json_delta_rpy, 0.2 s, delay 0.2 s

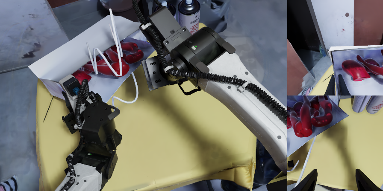R 367 -49 250, 43 18 -88, 12 -98 -14, 64. L 387 200 221, 85 52 -11, 50 -85 -16, 6. Camera 9 -10 861, 45 3 -89, -19 -97 -12

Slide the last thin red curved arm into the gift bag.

{"right": {"position": {"x": -5.4, "y": -3.0, "z": 0.8}}, "left": {"grip": 0.00}}
